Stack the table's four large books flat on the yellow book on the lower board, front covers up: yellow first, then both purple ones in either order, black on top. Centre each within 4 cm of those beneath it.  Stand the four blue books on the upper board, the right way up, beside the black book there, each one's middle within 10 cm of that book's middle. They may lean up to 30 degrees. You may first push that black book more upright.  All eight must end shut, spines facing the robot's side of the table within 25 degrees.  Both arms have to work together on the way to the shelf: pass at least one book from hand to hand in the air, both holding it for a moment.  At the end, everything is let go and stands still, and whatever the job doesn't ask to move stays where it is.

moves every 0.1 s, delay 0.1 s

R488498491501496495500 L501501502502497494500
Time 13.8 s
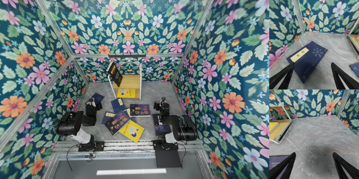C551 R567704374502541591600505496096 L399702373475529592597505525095

R476497482502492490500 L502502504503494489500
R472495479503491488500 L502502504504492487500
R472491479505491486492 L502500507506490484494
R474490479505492484492 L501498509507489482494
R478492480504494485495 L499496510507489483500
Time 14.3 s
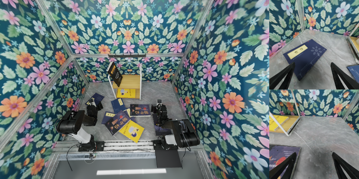C551 R557704367494540592600496508090 L400705373473532591595493530092

R478492479504494484500 L499495510508488483500
R478494478504494483500 L500497509508487482500
R480497479503494484500 L500500508506489483500
R480498478503494483492 L499500507506488482492
R479498477503495482492 L499500508506487481492
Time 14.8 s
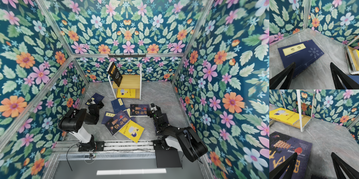C551 R544700358486535593595478523086 L402704376469531590588473539088

R481498479503496484500 L500501507506489483500
R482499479503496483500 L500502507505488483500
R483500478503496482500 L500503506505487482500
R484500480503496483500 L500502507505488484500
R482499480504496483492 L500503507505488483493
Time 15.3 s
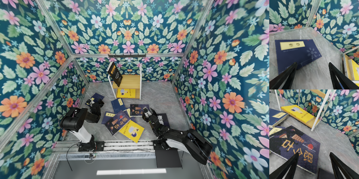C551 R531700348478535591584460535080 L403705378465531588575453547083

R481497480505496483492 L499505506505488482493
R480496482505496485495 L500504506504489484500
R479493484506497485495 L501503506505488483500
R476492483506496485500 L501504506505488482500
R477492485506496487500 L500504506504489484500
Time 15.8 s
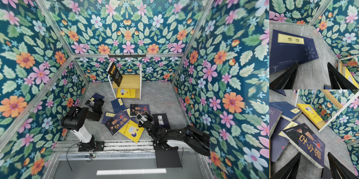C551 R520701339473536589569442544069 L404705380461534586558436551076

R477493484506496487500 L500505506504488483493
R476495483506496486500 L501505506504487482493
R477495484506496487500 L501505505504489484500
R475495483506495487492 L501506505504488484500
R474497482506495486492 L500507504504488483500
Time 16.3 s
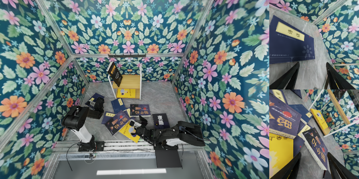C551 R508701330468537587551430549067 L405706383459537583537423552070

R475498483506495487500 L501506505503489485500
R474499482506494486495 L501505505504488484493
R474500481506494485495 L501506505504488483493
R476500482506494487500 L501506504503489484500
R474501481506493486500 L501506504503488484500
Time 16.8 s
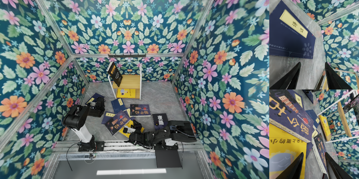C551 R496703321463539584532420551056 L406707385457540581514415550064

R474503480507493485500 L502506504503488483500
R474502482506493486500 L502506504503489485500
R473502481506492486492 L502507504503488484493
R472503480506492485492 L502507504503488483493
R474503481506492485500 L502506504503489485500
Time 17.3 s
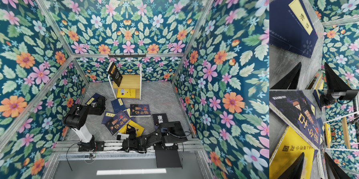C551 R485706312459542581512414550051 L408708387457545578490411546059

R473504479506492484500 L500513502500491491500
R474505479507491484500 L500521500496494496500
R475506480506492484500 L499523499494496499500
R478506482506492485492 L499516500495497500500
R482505486505493487492 L499507502497498501500
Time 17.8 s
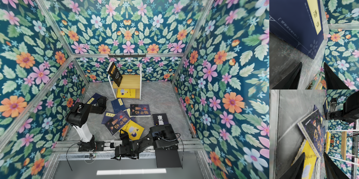C551 R473708304456545578493412547049 L408713387456550575478414545057

R484504487504494488495 L499503503
R487505488504494489500 L499503502
R488504489503495491500 L499504501
R491504491503496492500 L499503501
R492503492502496493500 L499503502
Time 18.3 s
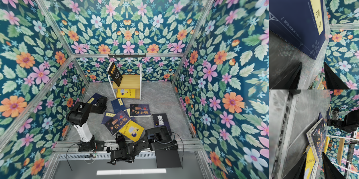C551 R467709299456547577480412542041 L408715387456552573478414547057

R495502494502497495500 L499504502
R497501496501498496500 L499507502498498501500
R499501497501499497500 L499507502498498501500
R498501498 L499508502497498501500
R498501498 L499508501497498502500
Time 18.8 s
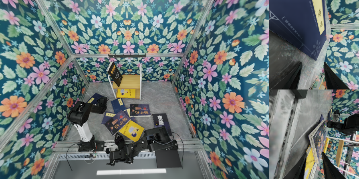C551 R465710298456548576475412541041 L408716387456552573478415547057

R498501498 L499508500497499502500
R498501498 L499508498497499502500
L499508498496499501500
L499508498496499501500
L499508498496499502500
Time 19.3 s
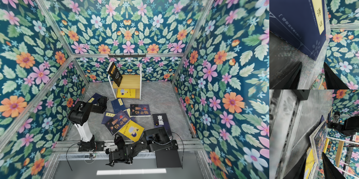C551 R465710297456548576473412540041 L408716388455552573478414547057

L499508497496499501500
L499508496497499501500
L499508495496500501500
L499508495497500501500
L500507496497500500500
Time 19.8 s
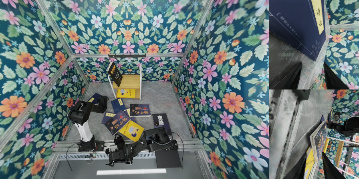C551 R465710297456548576473412540041 L408716389454551573478414546057

L500506496
L500506496
L500506497
L500506496497501500500
L500506497497501500500
L500506497497501500500
L500506497
L500506497
L500506497
L500505497
L500505497
R499504502 L500504497
R498509504 L500502497
R497514505 L494502499498499501500
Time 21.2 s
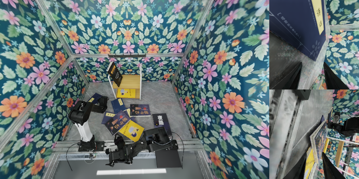C551 R465711297456548576473412540041 L408716389454551573478414546056

R497516507 L488502502498497501500
R497516508 L483502505498496500500
R498517509500499501500 L478502508499495500500
R497513514 L472502511499494500500
R495509518 L471502512499494501500
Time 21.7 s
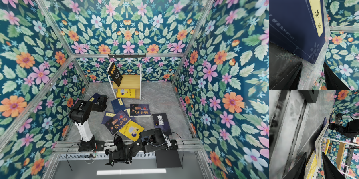C551 R462716298455547576473412539041 L405716391452552571476414546056

R492504521 L467502514498493501500
R491502521 L465502514498493501500
R490503519 L462502514498493501500
R488503518 L462502512498493502500
R486502518 L462502511497493502500
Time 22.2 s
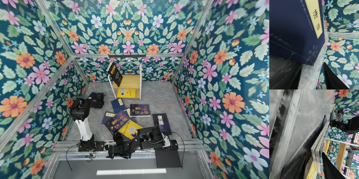C551 R460717305456547577473412538041 L394716398447552567471414543056

R485500519 L462502510497493502500
R500500500500500500500 L500500500500500500500
R500500500 L500500500
R502501499 L504500496
R502501502 L502500495
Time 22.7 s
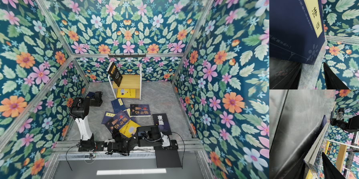C551 R458717309456547577472412538041 L388716401444551565469414541056

R502501503 L502500496
R502501503 L502500496
R499501508498501501500 L502500496
R496502512497500502500 L502500496
R496493510502500505500 L495500495497499501500
R495483508508499507500 L488500495495498502500
R496481503513499509489 L481500499495497502500
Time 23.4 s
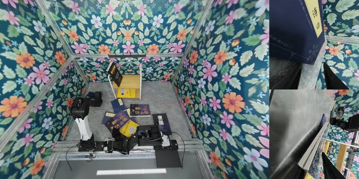C551 R457716311456546577474411538041 L388716401444551565469414541056

R500481504517500511489 L476500502495496502500
R500483503519501513481 L469500505496494502500
R499483502519501514486 L463500507498493502500
R498480502514501513486 L462499508499492502500
R498477502509502511492 L463499508500493502500
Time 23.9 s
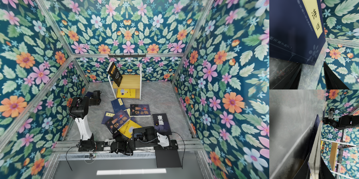C551 R456715312451527583480404519016 L383716402442554561468416543056

R500480502504501508486 L464499508500493502500
R502488501502501505489 L464499508500493502500
R503483500501500503490 L463499508500493502500
R502474500501500503490 L462499507501493502500
R508461505500503503490 L463499506501493502500
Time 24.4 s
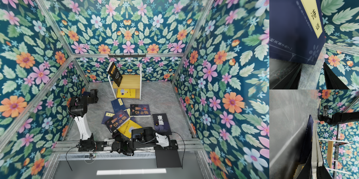C551 R456711312450520584485402514011 L373716404438554557465416542056

R514449510500506504490 L464499505501493502500
R514451510500507505490 L471499505501494502500
R524468518500512505490 L474500503501495502500
R534489525500516502490 L476499502501495502500
R541498531500519501490 L475499502501495502500
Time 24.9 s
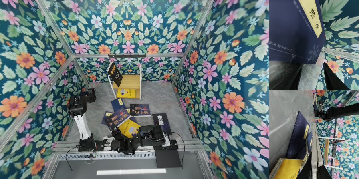C551 R457699313452519586487402515011 L366716406435554554464416540056

R545496534501521503490 L477499502501495502500
R545490533501522505490 L480499501501496502500
R543487531501521507490 L483499501501497502500
R544488531502522506490 L488498501501498502500
R546490532502522505490 L492497501
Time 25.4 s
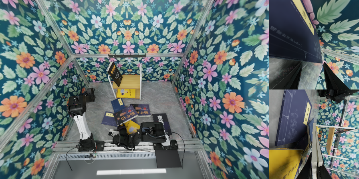C551 R471703325473522594487403519011 L363716406435554553463416540056

R547493531502522504490 L495496501
R548492530503522504490 L498495501501499502500
R547491529503522504490 L501494501501500502500
R544490527504521504490 L503493501
R533487520504516504490 L501493500
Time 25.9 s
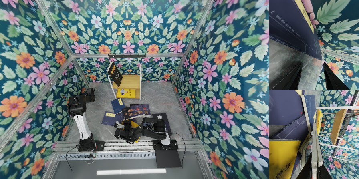C551 R487706338498524597493403524011 L363716406435554553463416540056

R527484516505514504490 L501493500
R523483514506512504490 L501493500
R522482514506512503490 L500493500
R521482514506512503490 L500493501
R518482512507510502490 L500493501
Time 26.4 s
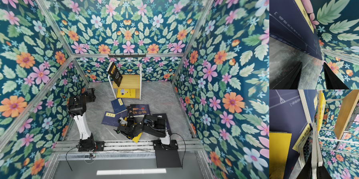C551 R496708344511526596497403526011 L364716406434554552463416540056

R516483510507509502490 L500493502
R516484508507508501490 L500494502
R516484508506508500490 L500494502
R515484509506508500490 L499494502
R513484509506507500490 L499494502
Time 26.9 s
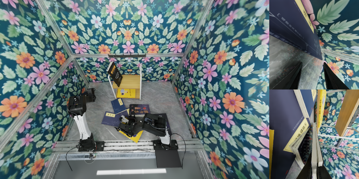C551 R500708346517526595500403526011 L364716405434554552463416540056

R511484506507506500490 L499494503
R509485504507505499490 L499494503
R507484503507504499490 L499494503
R506484503506504499490 L499494503
R506484503506504499490 L499494503
